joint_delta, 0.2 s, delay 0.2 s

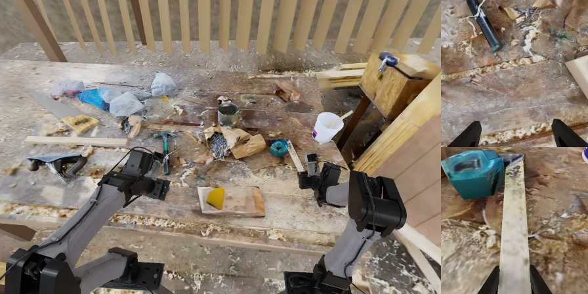R joints -11 110 40 32 -17 -14, 436 -338 20, 79 15 -60, 19 -98 0, 29. L joints -11 64 47 -43 2 2, 269 258 136, 46 -11 -88, -23 -97 0, 78. Camera -104 24 852, 62 1 -78, 5 -100 2

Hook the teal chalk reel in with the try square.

R513418335619538548471 L500500500500500500501
